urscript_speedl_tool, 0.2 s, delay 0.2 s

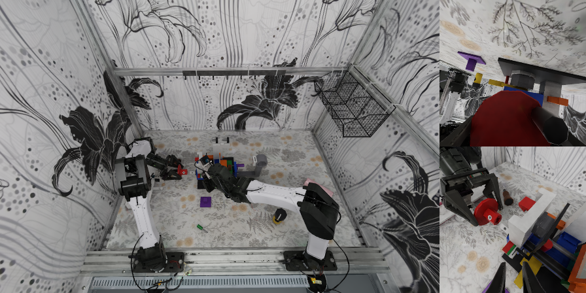R -68 725 442, -55 53 64, 76 0 65, 21. L -205 797 501, 81 59 -8, -5 21 98, 74. Camera 895, 0 77 64, 100 1 0

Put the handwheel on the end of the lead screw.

speedl(in_tool([0.000, 0.000, 0.000, 0.00, 0.00, 0.00]), a=5) # right
rq_move(199) # right
speedl(in_tool([-0.002, 0.002, 0.013, 0.00, 0.02, 0.04]), a=5) # left
rq_move(166) # left
